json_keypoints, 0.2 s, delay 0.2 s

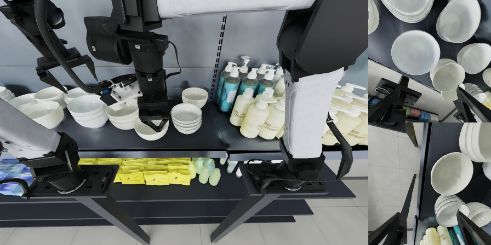R 116 70 160, 14 3 -99, 98 16 15, 91. L 240 337 198, 18 -9 -98, 61 -77 18, 91. Camera -174 2 389, 75 -3 -66, -2 -100 2
{"right": {"points": [99.1, 65.9, 278.9, 62.0, 61.2, 152.0, 170.6, 78.5, 168.4]}, "left": {"points": [219.1, 347.5, 315.5, 274.0, 293.4, 207.9, 206.3, 379.6, 187.8]}}

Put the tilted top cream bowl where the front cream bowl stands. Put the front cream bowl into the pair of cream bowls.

{"done": true}
